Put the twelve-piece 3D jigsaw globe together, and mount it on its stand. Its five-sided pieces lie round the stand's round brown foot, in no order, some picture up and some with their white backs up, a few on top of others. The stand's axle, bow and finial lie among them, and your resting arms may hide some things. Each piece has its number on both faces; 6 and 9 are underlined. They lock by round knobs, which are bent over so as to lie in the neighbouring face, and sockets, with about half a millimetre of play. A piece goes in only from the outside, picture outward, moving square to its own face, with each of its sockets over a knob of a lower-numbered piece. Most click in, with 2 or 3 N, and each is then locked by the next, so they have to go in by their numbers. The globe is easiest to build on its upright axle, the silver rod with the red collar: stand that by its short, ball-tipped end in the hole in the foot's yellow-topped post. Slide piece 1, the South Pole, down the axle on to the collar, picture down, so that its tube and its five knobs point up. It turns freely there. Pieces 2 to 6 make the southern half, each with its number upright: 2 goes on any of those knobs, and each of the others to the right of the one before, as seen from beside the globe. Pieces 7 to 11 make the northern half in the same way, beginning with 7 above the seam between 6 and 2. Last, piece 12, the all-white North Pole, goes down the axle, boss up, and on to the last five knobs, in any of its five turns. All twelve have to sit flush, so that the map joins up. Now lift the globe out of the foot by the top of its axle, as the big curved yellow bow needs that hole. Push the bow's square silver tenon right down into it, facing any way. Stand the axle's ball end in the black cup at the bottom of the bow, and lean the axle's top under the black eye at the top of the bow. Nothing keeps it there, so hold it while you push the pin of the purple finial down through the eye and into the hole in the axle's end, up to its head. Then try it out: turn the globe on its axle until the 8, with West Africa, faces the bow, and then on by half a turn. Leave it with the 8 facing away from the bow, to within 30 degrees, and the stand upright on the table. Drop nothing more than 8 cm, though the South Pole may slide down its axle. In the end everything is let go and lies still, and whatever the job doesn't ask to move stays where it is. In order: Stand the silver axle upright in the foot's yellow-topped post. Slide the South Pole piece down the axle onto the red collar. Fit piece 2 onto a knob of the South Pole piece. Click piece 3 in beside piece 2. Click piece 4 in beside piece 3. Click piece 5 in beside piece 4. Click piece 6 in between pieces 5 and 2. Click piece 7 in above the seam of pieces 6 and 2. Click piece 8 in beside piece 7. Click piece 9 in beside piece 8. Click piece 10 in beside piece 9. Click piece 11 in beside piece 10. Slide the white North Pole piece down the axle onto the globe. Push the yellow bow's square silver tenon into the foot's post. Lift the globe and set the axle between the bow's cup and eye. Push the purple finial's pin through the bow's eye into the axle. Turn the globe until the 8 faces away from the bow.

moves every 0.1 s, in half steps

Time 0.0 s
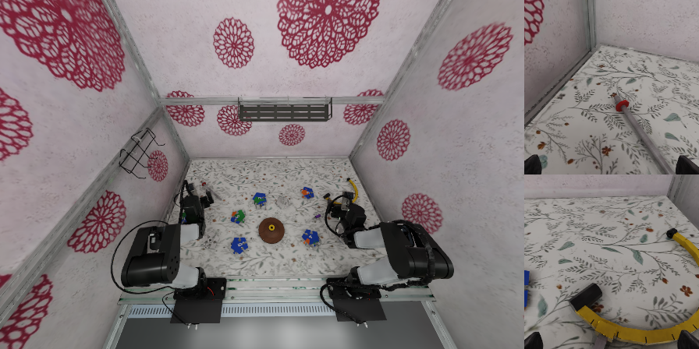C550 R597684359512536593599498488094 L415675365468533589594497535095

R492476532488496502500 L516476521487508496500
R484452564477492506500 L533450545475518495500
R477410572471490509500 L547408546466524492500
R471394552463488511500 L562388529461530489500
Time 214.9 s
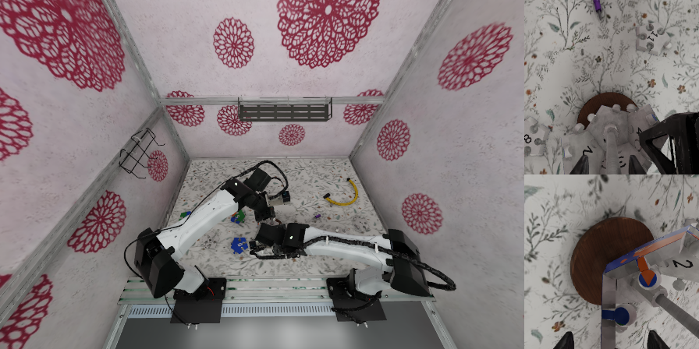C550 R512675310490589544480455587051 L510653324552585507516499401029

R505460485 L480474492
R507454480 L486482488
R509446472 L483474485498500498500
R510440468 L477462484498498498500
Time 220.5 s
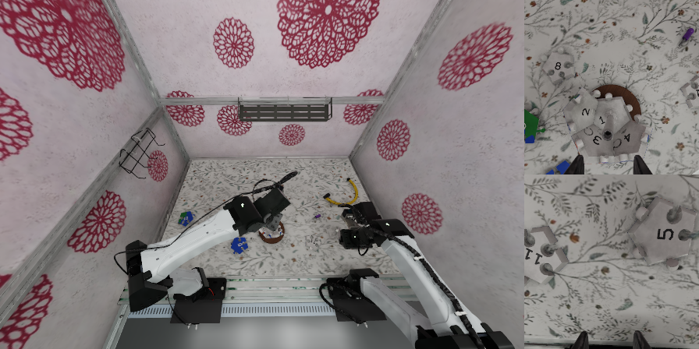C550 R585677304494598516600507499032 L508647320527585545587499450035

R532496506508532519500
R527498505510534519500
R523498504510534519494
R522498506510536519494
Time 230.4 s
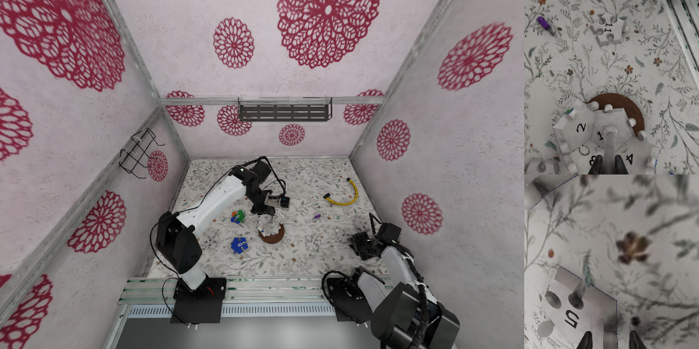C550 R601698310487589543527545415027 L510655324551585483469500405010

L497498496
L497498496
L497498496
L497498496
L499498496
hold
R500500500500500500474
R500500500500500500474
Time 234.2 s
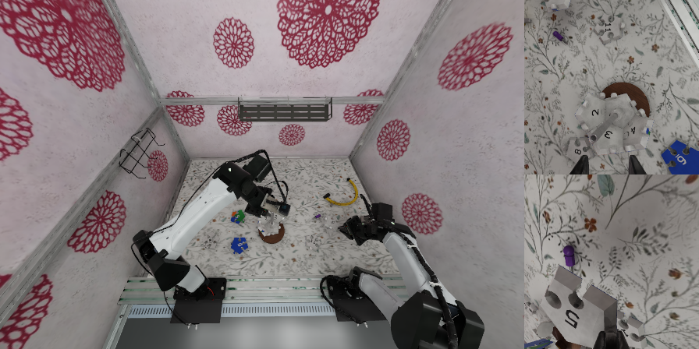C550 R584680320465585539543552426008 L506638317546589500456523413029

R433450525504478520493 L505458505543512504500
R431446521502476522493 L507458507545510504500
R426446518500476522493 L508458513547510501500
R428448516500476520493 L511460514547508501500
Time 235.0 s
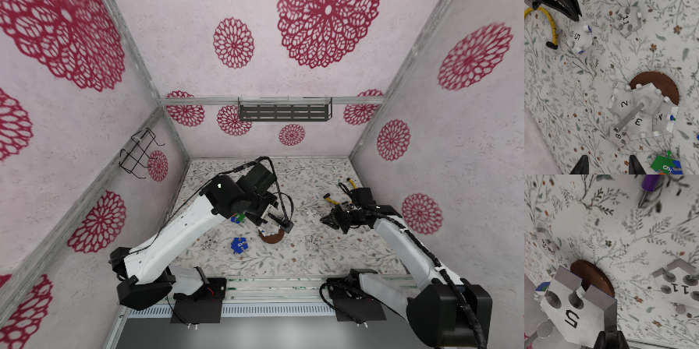C550 R562669324442578525553559439008 L508630314547585523446549431029

R420446495496474521493 L527492525540502497500
R424448494496476521493 L527492525538502497500
R422446488494474522493 L536500528542502494500
R421446482492474522493 L542508529547502491500
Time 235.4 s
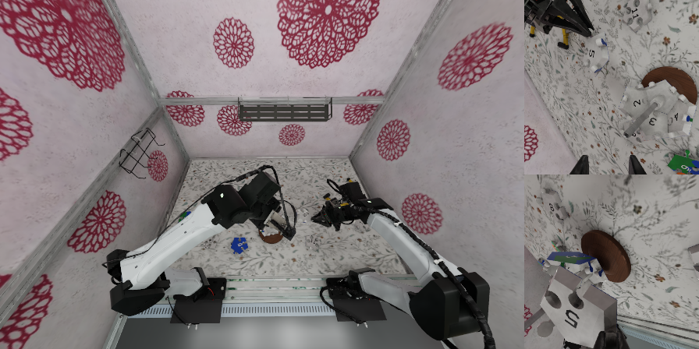C550 R552664323434574515556561445008 L510631314548582531444556439029

R423446482492474520493 L544514528547500489500
R449458487493484516493 L552522529550500485500
R475470495496494511493 L557530530555498479500
R491480498498498509493 L550522527549498481500
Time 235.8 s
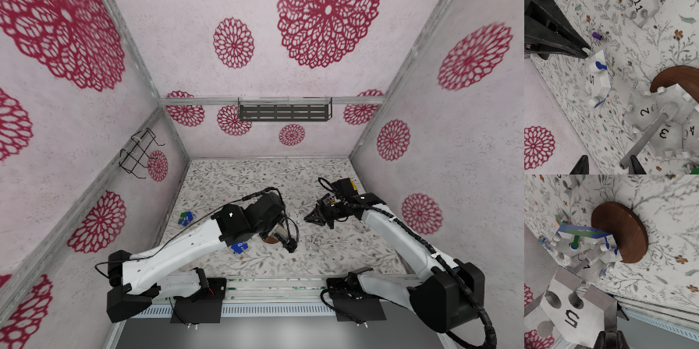C550 R543660321429570506558563449008 L514642313550576541442565451029

R494482499499498506493 L544520520552496476500
R494482499499498506493 L540508519553494470500
R494482499499498506493 L533510512549492470500
R496484501 L525498514543490470500
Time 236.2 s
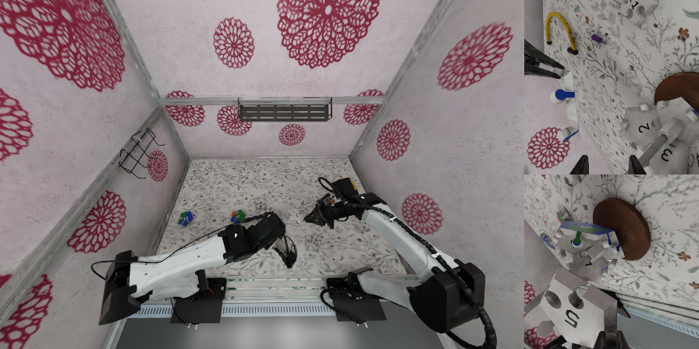C550 R542659321428569505557564448008 L517656311555566552443574465029

R496488503 L519482517539490470500
R498494502 L512476512535490471500
L510472510532490474500
L510472510526490477500
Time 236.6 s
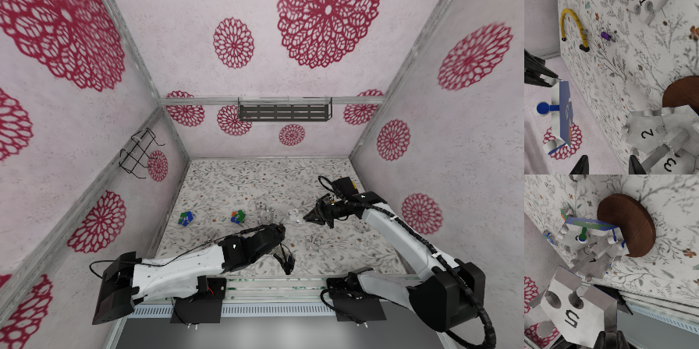C550 R542658321427568504557564448008 L518659310558556559448581474029

L508474511523490479500
L506476511521492482500
L503480507521492482500
L501482506519492482500
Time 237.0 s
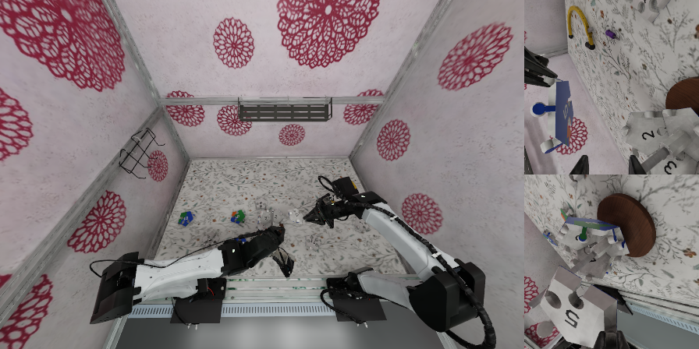C550 R542658321427568504557564448008 L517661309560551562451584477029

L503480507517492485500
L506472511515492485500
L508468513514492485500
L506470511512492488500
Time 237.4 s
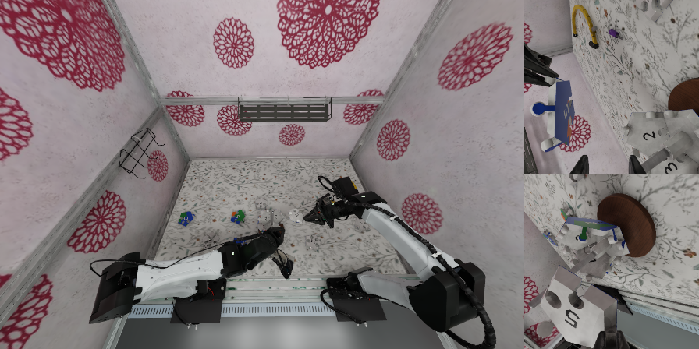C550 R542658321427568504557564448008 L517661309561548563453586479029

L504474509510492490500
L504478509510494490500
L503480507508494490500
L501484508507496493500
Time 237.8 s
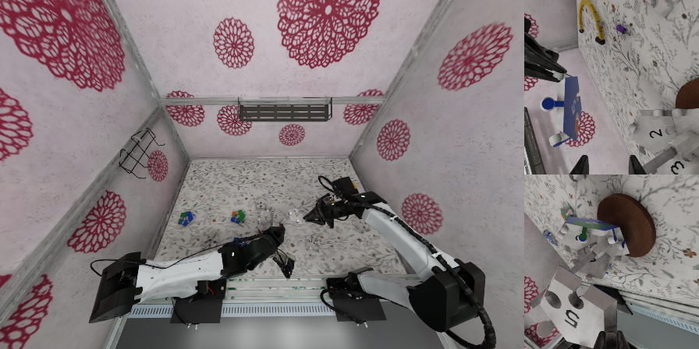C550 R542658321427568504557564448008 L518659310561544566456588481029

L503488504505498495500
L502494502
hold
hold
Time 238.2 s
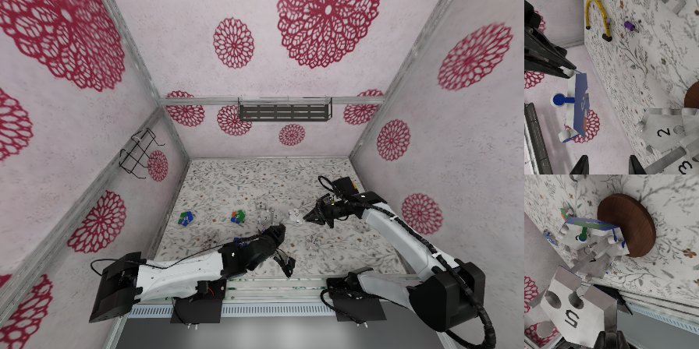C550 R542658321427568504557564449008 L518658311561542567458589483029

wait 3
L521480516496498501500
L545458534494496499500
L550456539492498500500
L541468533493498497500
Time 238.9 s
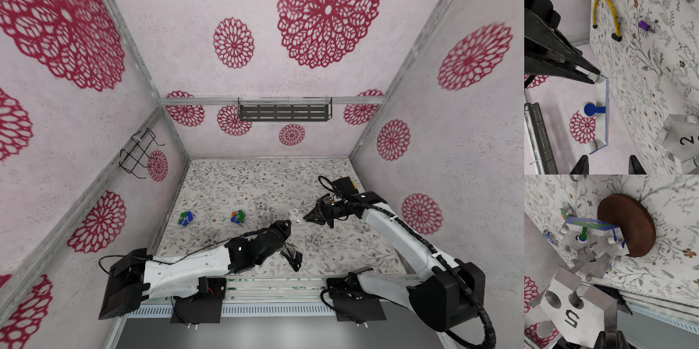C550 R542658321427568504557564449008 L524652315561541568460590482029

L522498522492500501500
L520516519493502505500
L520512521494502503500
L520504521
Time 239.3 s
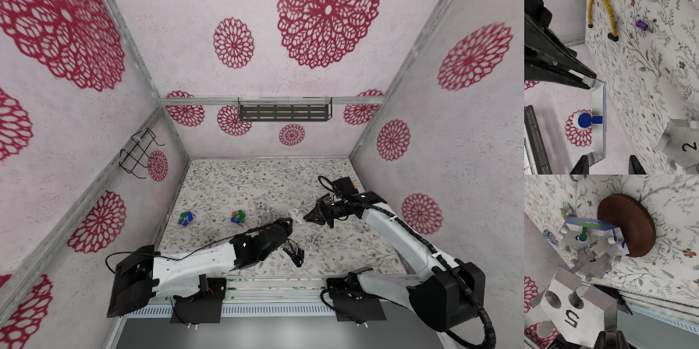C550 R542658321427568504557564449008 L525655317559544567457588480029

L522496518
L523490516
L526486518
L526488520
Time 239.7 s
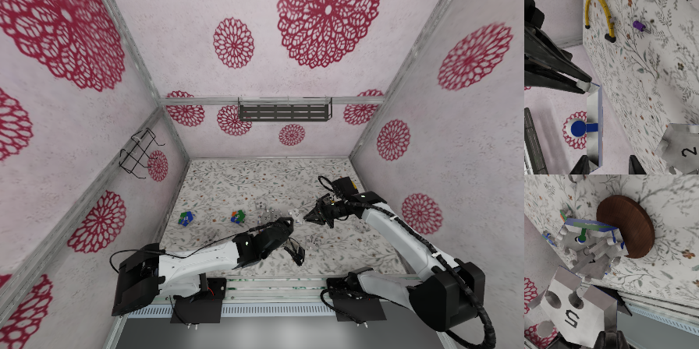C550 R542658321427568505557564449008 L527656318559545567457588480029

L522488518
L519488515
L514484510
L514484510
L514484510
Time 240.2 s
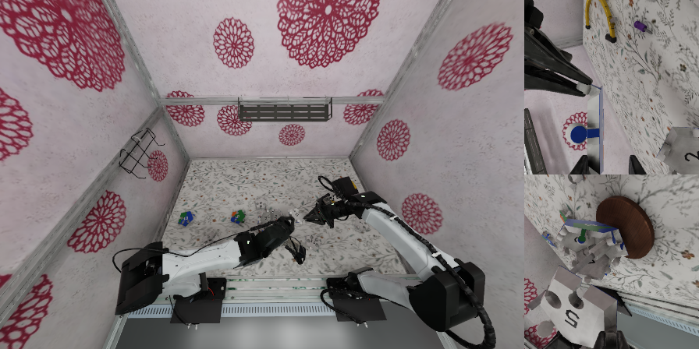C550 R542658321427569505557564449008 L528656319559544567457588480029

L514484510
L512488508
L507494503
hold
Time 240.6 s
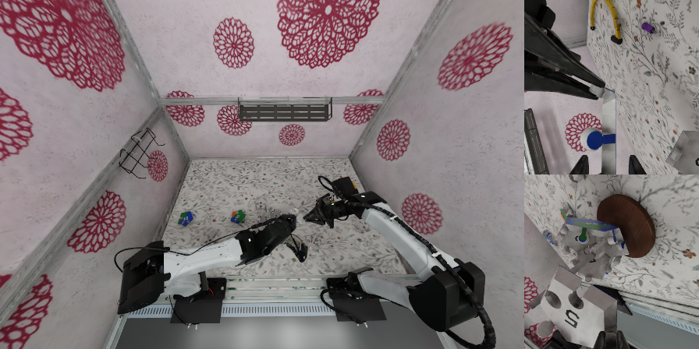C550 R542658321427568505557564449008 L529655320561543567459589480029

hold
hold
L500500500500498500471
L500500500500498500471
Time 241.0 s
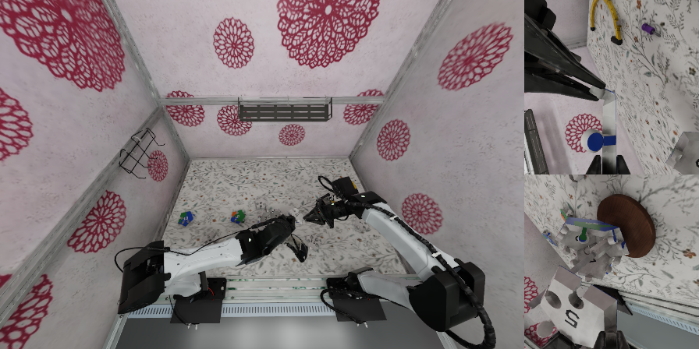C550 R542658321427568505557564449008 L529655320561543566459589480010

L500500500500498500489
L500500500500498500493
L500502500498500500493
L500502500498500500493
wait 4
R502500500500500500515
R502502500500500500514
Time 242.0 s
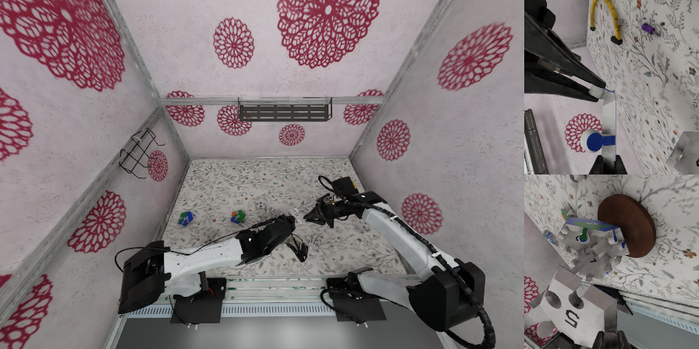C550 R542658321427568505556565448015 L530655320561544566458589480009

R502502500500500500512
hold
hold
hold
R512492498
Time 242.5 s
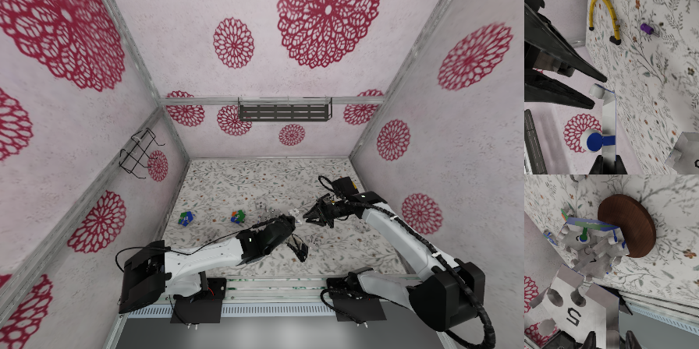C550 R542658321427568505557565449022 L530655320560544566458588479009

R524482498500502500500
R534472496
R537468491
R536468485
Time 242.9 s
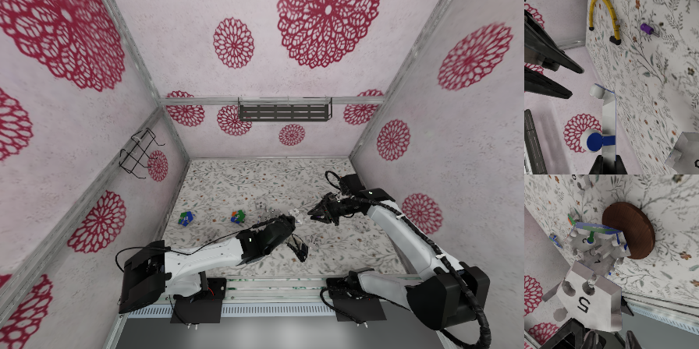C550 R547653323427568508555566449022 L530655320560544566458588479009

R533470482494496499500
R517480481501486496500 L506518477491498504493
R499492484507476495500 L512538453479496510493
R489502486509474494500 L513544449476496513493
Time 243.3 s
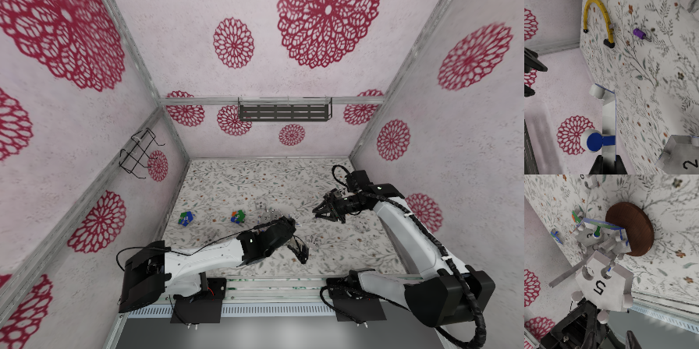C550 R549649322427568508559568456022 L530657317560549564457587474009

R486506492513472493500 L511554439471494518493
R485504495517470491500 L499564439470488522493
R489504498517474491500 L494560444473486521493
R490506500519472490500 L482562438474482525493
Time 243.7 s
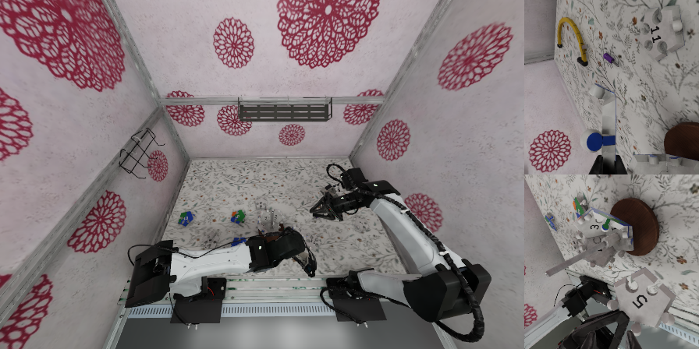C550 R546648322427568504565571472022 L533664306555562557452579461009

R490508502518472488500 L474562436477480529493
R492510501516474489500 L471554442481480528493
R490510502520470486506 L460552450481474528493
R488510502524466485506 L448550461481466528493
